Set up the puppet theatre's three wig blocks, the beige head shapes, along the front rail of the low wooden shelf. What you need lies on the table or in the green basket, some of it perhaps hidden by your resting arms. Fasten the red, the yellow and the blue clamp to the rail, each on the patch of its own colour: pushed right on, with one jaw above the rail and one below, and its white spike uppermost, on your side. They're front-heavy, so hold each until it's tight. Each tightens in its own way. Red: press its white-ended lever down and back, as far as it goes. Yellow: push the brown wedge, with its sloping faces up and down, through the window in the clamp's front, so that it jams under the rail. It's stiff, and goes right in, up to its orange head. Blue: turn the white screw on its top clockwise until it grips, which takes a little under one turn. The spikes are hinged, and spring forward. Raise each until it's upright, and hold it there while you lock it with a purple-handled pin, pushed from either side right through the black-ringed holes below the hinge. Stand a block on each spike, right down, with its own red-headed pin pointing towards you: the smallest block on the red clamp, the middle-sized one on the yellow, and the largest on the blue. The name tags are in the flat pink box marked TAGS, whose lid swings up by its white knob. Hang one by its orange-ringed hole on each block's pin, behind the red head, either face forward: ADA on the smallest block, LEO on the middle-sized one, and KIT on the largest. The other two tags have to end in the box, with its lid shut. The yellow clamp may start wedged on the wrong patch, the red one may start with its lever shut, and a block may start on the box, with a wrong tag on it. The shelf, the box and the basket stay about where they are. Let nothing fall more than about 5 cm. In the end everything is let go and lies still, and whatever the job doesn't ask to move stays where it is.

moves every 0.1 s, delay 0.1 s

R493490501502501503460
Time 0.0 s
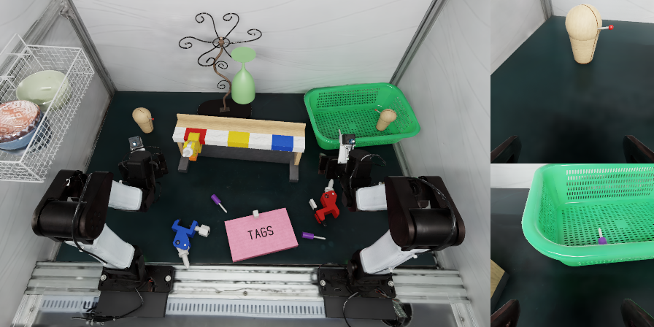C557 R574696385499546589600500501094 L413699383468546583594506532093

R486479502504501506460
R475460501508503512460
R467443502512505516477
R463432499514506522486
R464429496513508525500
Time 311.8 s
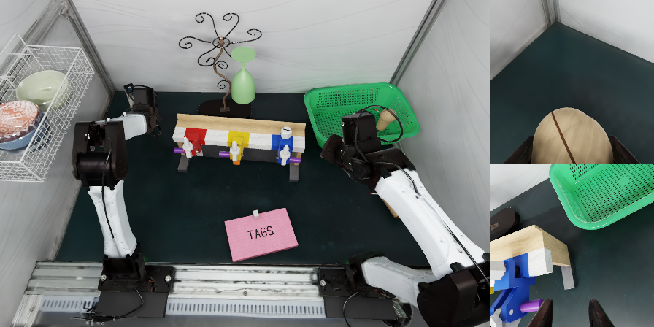C557 R560662367494572570590534473034 L403697429458562567585499553062

L500501499499500500504
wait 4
L500492499
L500484499
L506466498500501500500
L512447497501503500500
L524431493502506500500
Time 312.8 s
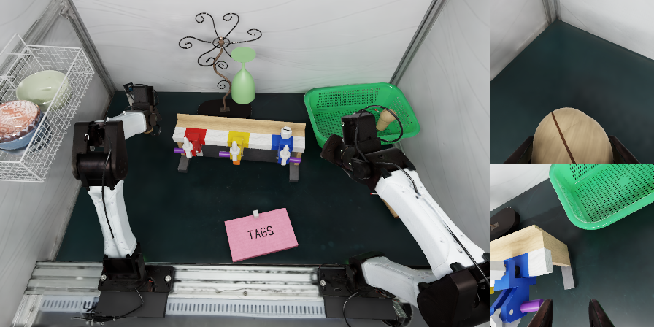C557 R560662367494572570590534473034 L403696429458564565585501553062

L536416489505509500500
L543414485506511500500
L544422480504512500500
L540434476502511500500
L537442473500511501500
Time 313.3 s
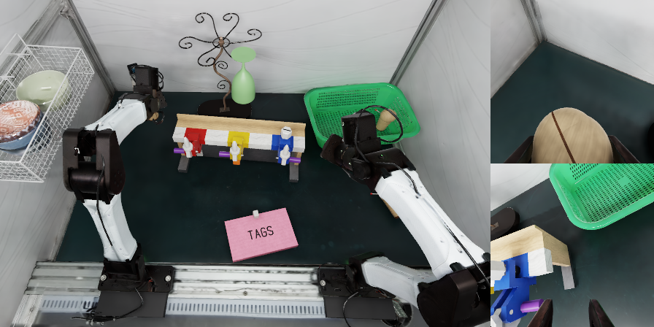C557 R560662367494572570590534473034 L416672425465562571589499545062

L535445470500512501500
L534445468501512500500
L533443465502512500500
L533441462503513500500
L535442458503514500500
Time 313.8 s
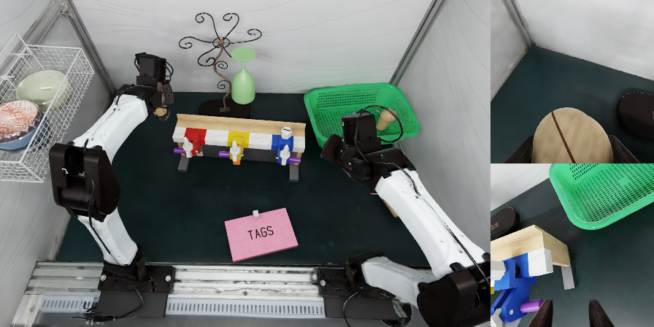C557 R560662367494572570590534473034 L429657415473562573594501534062

L535443454502515500500
L536445448502516499500
L536447444502518499500
L539450436502521500500
L542453431502524500500
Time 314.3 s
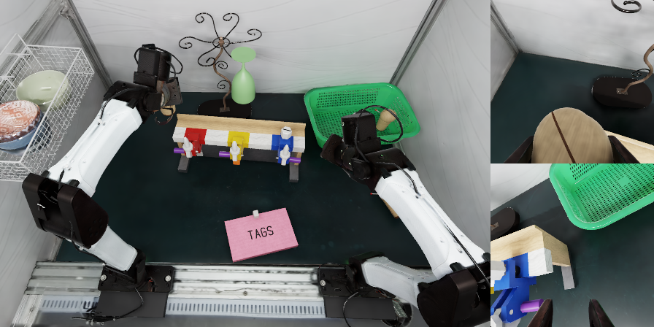C557 R560662367494572570590534473034 L442639399486561578598500517062

L550461431502528500500
L554469432502531500500
L564485445502535501500
L571499456502537501500
L576514466502537502500
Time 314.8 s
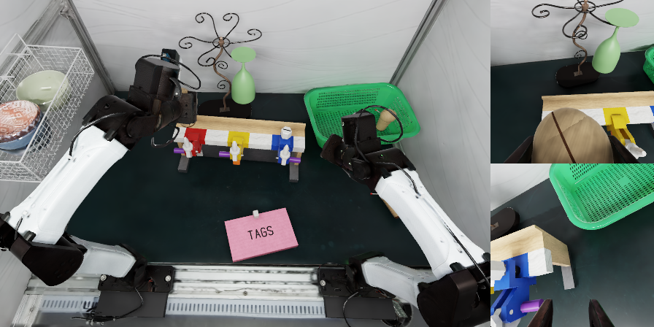C557 R560662367494572570590534473034 L464626375515558580598500481062

L580518473503537500500
L567513487505529498500
L555508501506521496500
L535502506505513496500
L521496504505509496500
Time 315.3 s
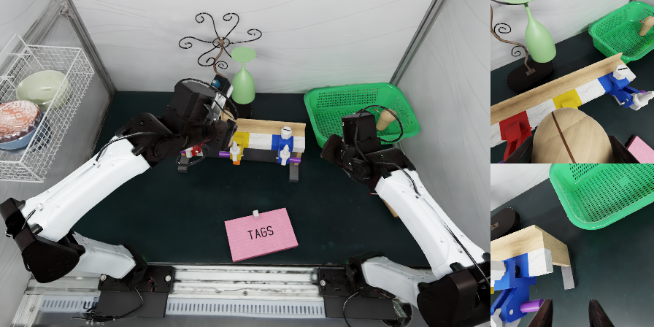C557 R560662367494572570590534473034 L488636367539560569586503449062

L511490500505506496500
L508489498504505496500
L506491497503505496500
L506491496503505496500
L504492497503504497500
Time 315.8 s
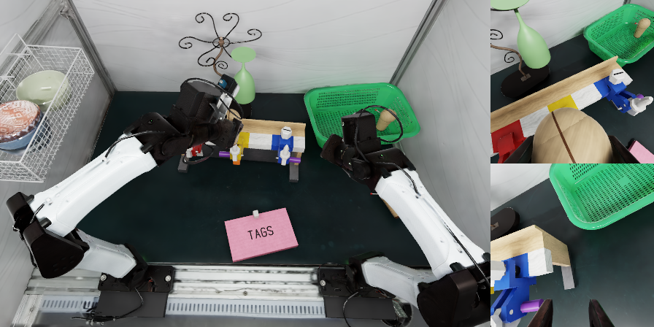C557 R560662367494572570590534473034 L491637369542559569584503446062

L502493497502502498500
L500492497502501498500
L499493498
L499496498
hold
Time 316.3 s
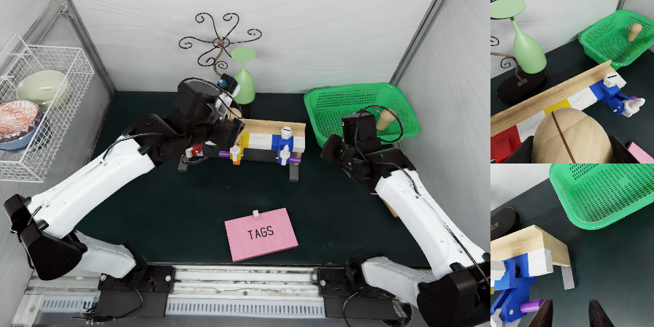C557 R560662367494572570590534473034 L492635368546556569583502444062

L500502500
L500503500
L500503500
L500503500
L500502500
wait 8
L502501500
L503501500
L503504500
L502508501
L501509502
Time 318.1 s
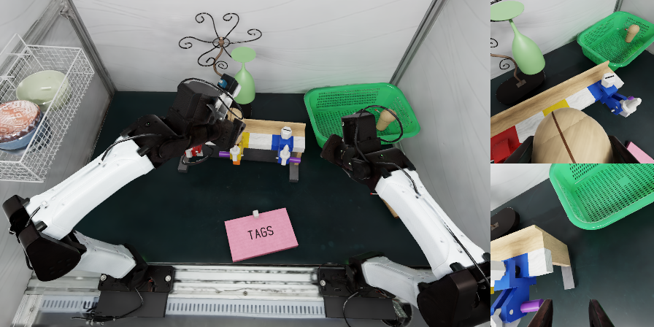C557 R560662367494572570590534473034 L492634367546556569582502443062

L501511503
L502508504
L502505504
L502504504
L501505503
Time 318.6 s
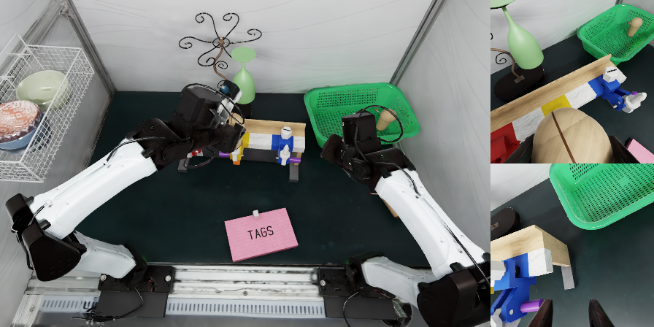C557 R560662367494572570590534473034 L493639367545558568582502443062

L500505503
L500505502
L499506502
L499505501
L498505501
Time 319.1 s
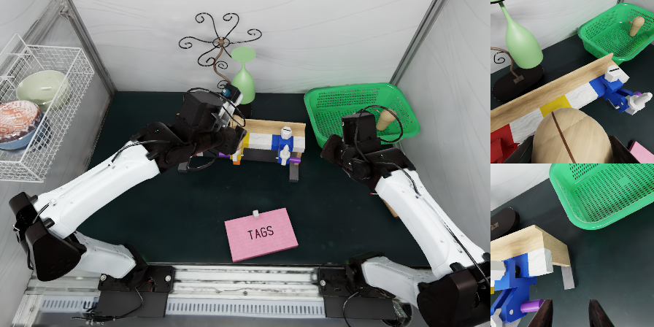C557 R560662367494572570590534473034 L493642368545557569582503443062

L498505501
L498504501
L498504501
L498503500
L498503500
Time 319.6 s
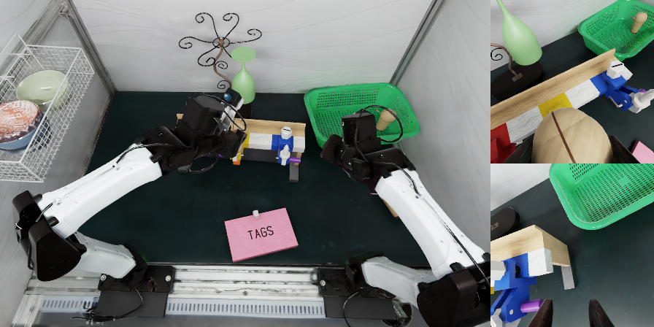C557 R560662367494572570590534473034 L493646368545558568582503443062

L498502500
L498503500
L499503500
L499505500
L499507501
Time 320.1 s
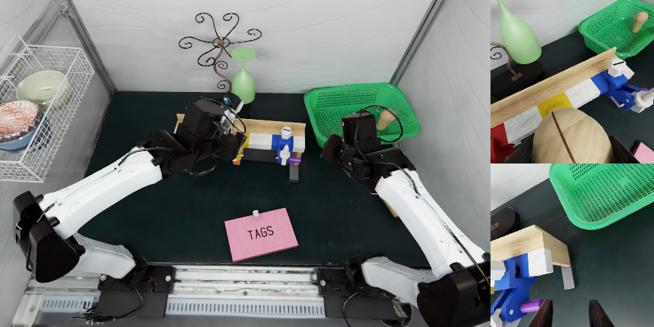C557 R560662367494572570590534473034 L493648369545557569582503444062

L499508501
L500500500500500500500
hold
hold
hold
R507496509500505498540 L499500501500499500524
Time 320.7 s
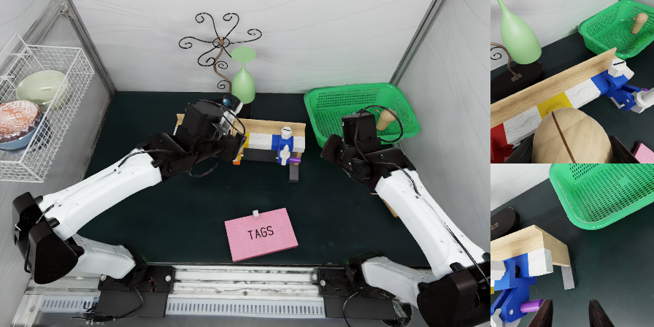C557 R560662367494572570590534473034 L493648368545556569583503444062

R513491519499510497540 L499500501500499500524
R526485536498520493525 L499500501500500500516
R537482547497528491505
R548485554497535488500 L496495495
R554489555497538486500 L493491488
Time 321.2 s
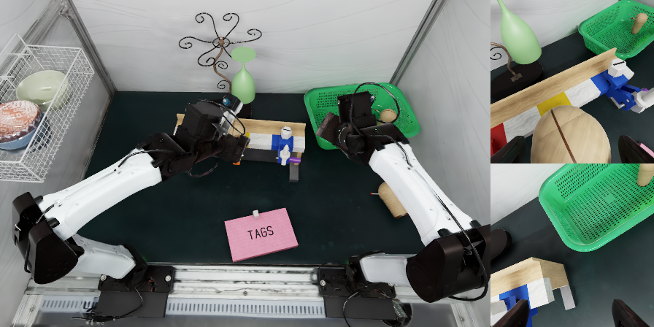C557 R565656380510573568586528457077 L493648368545556569582503444085

R558498554497538484500 L485484485500499500500
R559504553497538483500 L478476484501497498500
R560515550498536482500 L469470486502495497500
R559522548499534481500 L462467490502493496500
R556529541499530482500 L453468495503490496500
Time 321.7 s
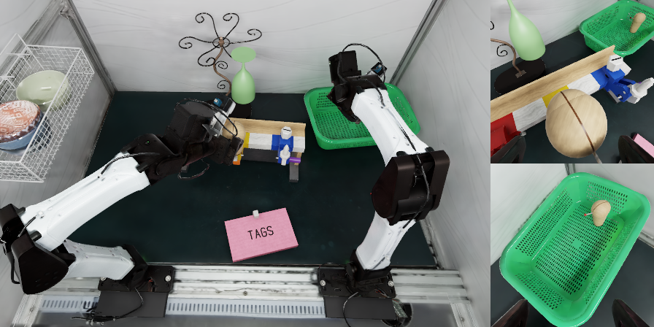C557 R583657406549569554563515424077 L487643364545556570583503444085

R552532537500528482500 L446469499503488496500
R548534529500524483500 L442470498503486496500
R546535524500522484500 L441470497503486496500
R544537518500520484500 L438469492503485496500
R543538515500519485500 L436469488504485496500
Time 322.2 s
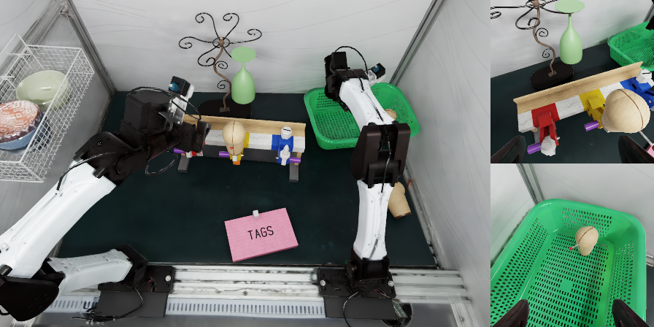C557 R600671423573558536540506409077 L466631365534550580592501461085

R541539510499517486500 L433469480505483496500
R538538508499515486500 L431469473506482496500
R536533503499513488500 L433470464506482497500
R533528500499511489500 L436471458507481498500
R531521499499509491500 L451478459505485499500
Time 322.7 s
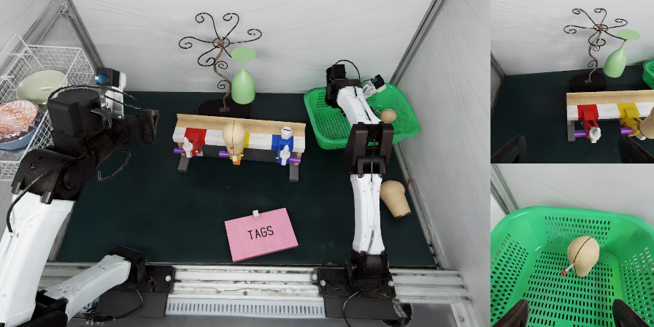C557 R612687429585548523525502403077 L436617359513541590599496488085

R529517500500507492500 L464485462504488500500
R521511499500505494500 L482494476501494500500
R514508497498504495500 L494502489
R509507496497503495500 L500505497
R507508495496502496500 L500503498
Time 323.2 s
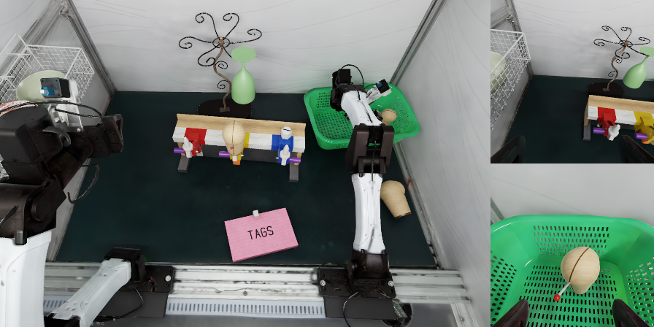C557 R619690430588543519519505402077 L424611348500535594600495502085

R506509494495502496500
R506510494495502496500
R505510494495501497500
R504509495495501498500
R503506496497501499500
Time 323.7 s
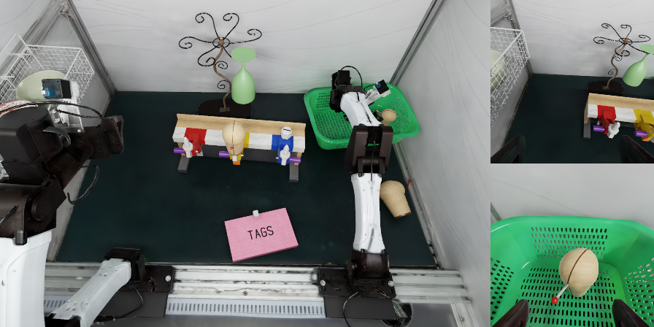C557 R620691429590541517518502402077 L424611348501536593600495501085

R502501498
R501498499
R501496500
R500496501
R500496501
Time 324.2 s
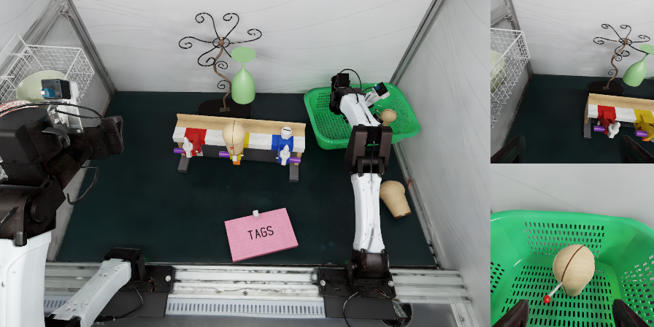C557 R620693428590541515517499402077 L424611347501536593600495501085

R500497501
hold
hold
R502499500501499501500
R504499499501498501500
R507499498501496501500
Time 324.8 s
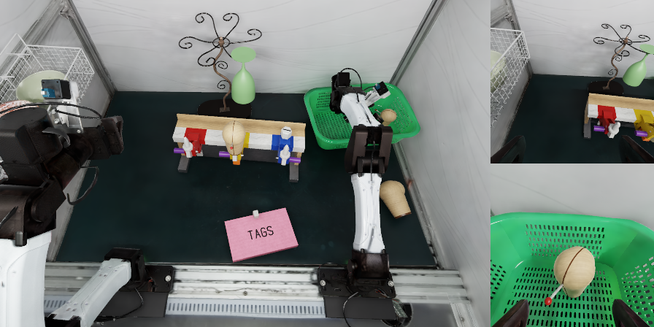C557 R621694428590541515517499402077 L424611347501536593600495501085

R508491498503495501500
R512481506507495501500
R515477514509496501500
R511479515509496502500
R510487512506497502500
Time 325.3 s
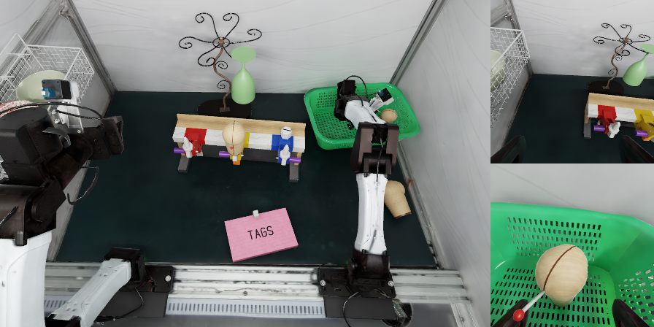C557 R626698426590540516519496402077 L424611347501536593600495501085

R509491511504496502500
R508493510503496502500
R507495510503497502500
R505496508503497502500
R503498509503497502500
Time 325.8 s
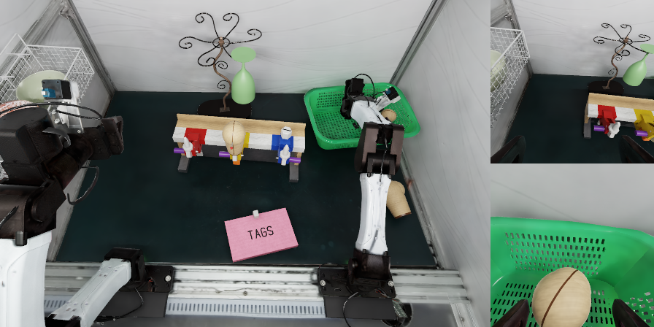C557 R631697427590539517519498402077 L424611347501536593600495501085

R503501509502497502500
R504502509502497502500
R505504509502497502500
R503506508501497503500
R501507507501497503500
